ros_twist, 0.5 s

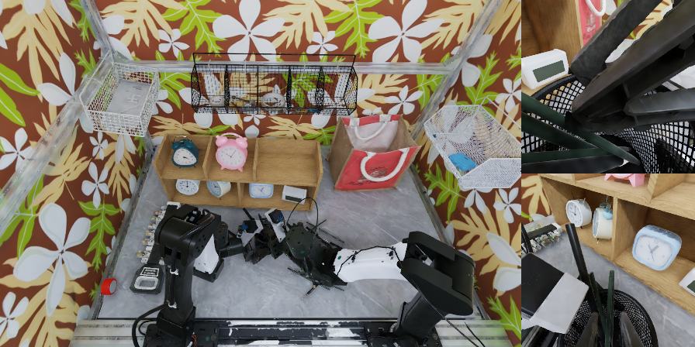R 282 65 117, 74 57 -37, 62 -79 2, 20. L 282 66 46, 34 -92 -19, -94 -35 1, 83. Camera -124 97 872, 64 -1 -77, 0 -100 1

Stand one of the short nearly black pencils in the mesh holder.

right_twist: {linear: {x: -0.086, y: -0.072, z: 0.117}, angular: {x: 0.03, y: 0.14, z: -0.15}}
right_gripper: {position: 0.030}
left_twist: {linear: {x: 0.000, y: 0.000, z: 0.000}, angular: {x: 0.00, y: 0.00, z: 0.00}}
left_gripper: {position: 0.078}
